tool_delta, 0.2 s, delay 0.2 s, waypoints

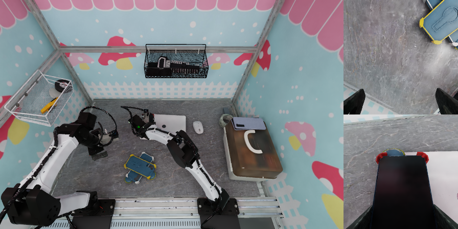R -162 833 580, -4 68 74, 100 7 -1, 79. L -350 719 361, 9 97 23, 42 17 -89, 100. Camera 896, 0 78 63, 100 -1 0

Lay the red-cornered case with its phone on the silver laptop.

R505516508491505497489 L500500500500500501501
